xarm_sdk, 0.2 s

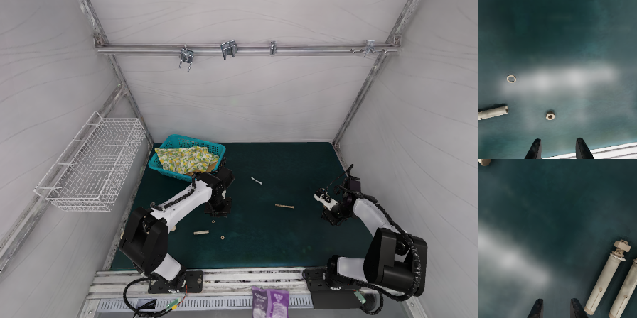R 237 -331 56, 25 15 -96, 53 -85 1, 22. L 224 127 109, -1 -14 -99, -6 -99 14, 27. Camera -126 68 882, 65 -2 -76, -2 -100 1
right.set_servo_cartesian([237.0, -331.0, 55.8, 179.7, -16.6, 31.9])
right.set_gripper_position(198)
left.set_servo_cartesian([224.4, 127.2, 108.7, 172.1, 0.1, -3.8])
left.set_gripper_position(246)

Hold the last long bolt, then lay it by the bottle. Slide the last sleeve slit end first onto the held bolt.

right.set_servo_cartesian([255.0, -302.1, 58.4, 179.6, -15.8, 44.9])
right.set_gripper_position(201)
left.set_servo_cartesian([220.5, 139.5, 100.6, 173.5, 1.6, 12.2])
left.set_gripper_position(255)
